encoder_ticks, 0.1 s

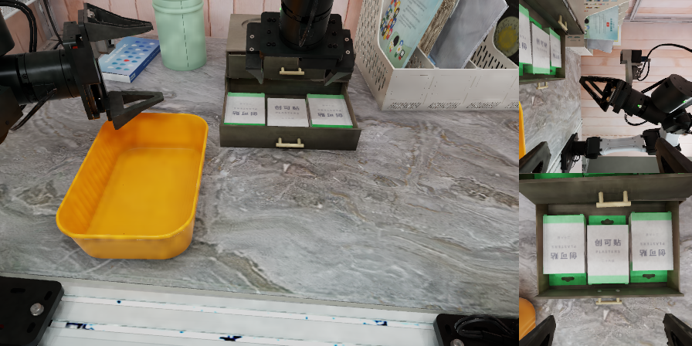R joints 46 104 86 -52 18 40, 324 -41 136, 43 2 -90, 6 -100 1, 91. L joints -1 82 11 71 65 -91, 263 147 174, 40 -91 -1, 2 0 100, 91. Camera -163 -16 397, 73 3 -69, 7 -100 3
2571,3234,3022,1454,2256,2503,91,2040,2983,2174,2858,2792,1016,91

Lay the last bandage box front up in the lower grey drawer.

done
